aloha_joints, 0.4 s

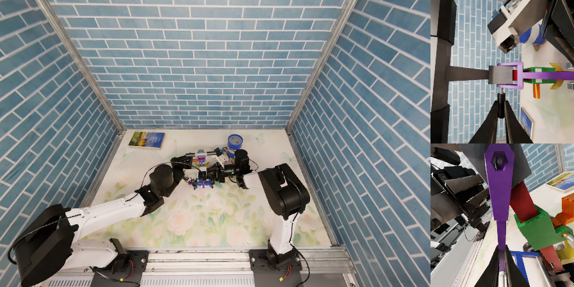R joints 20 112 49 49 -77 20, 312 -16 142, -12 99 -5, 82 8 -56, 9. L joints -44 83 41 33 -20 82, 354 42 225, 90 -40 -14, -16 -2 -99, 11. Camera -53 -58 801, 64 -1 -77, -1 -100 1
[-0.767, 1.440, 0.708, 0.576, -0.347, 1.429, 0.13, 0.351, 1.957, 0.853, 0.858, -1.341, 0.350, 0.10]

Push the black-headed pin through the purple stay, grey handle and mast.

[-0.777, 1.456, 0.722, 0.578, -0.358, 1.428, 0.00, 0.345, 1.957, 0.860, 0.836, -1.353, 0.336, 0.00]
